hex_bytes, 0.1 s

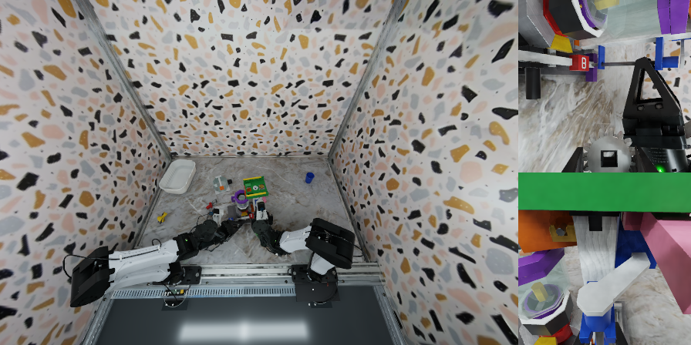R 2 773 405, -20 24 95, 98 2 20, 19. L -91 768 310, 71 47 53, 47 -87 14, 40. Camera 898, 1 77 64, 100 -1 0

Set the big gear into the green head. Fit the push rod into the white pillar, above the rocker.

8018028037F98027F7CA5800800800800800800FFF
